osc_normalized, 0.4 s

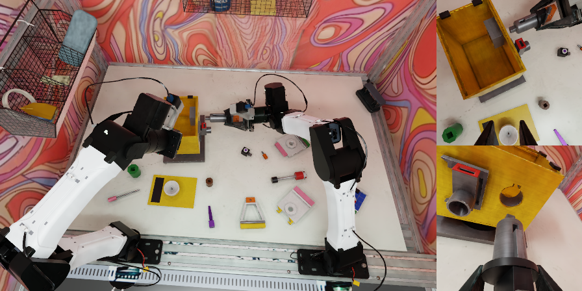R 444 28 88, 4 96 -28, 94 6 34, 46. L 268 173 232, 54 -20 -82, -34 -94 1, 25. Camera -87 24 853, 48 3 -88, 6 -100 0

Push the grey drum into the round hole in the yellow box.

[0.005, 0.047, -0.005, 0.005, -0.007, -0.010, 1.00, 0.000, 0.000, 0.000, 0.000, 0.000, 0.000, 0.45]
